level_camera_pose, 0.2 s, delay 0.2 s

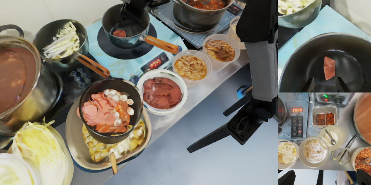R 615 277 721, -31 89 34, 76 1 66, 92. L -60 423 507, -59 80 8, 13 0 99, 34. Camera 591, 0 89 45, 100 0 0
R654569430469589534576501566092 L485606377441580508513500599034

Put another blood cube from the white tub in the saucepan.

L495597366446584499491495599035
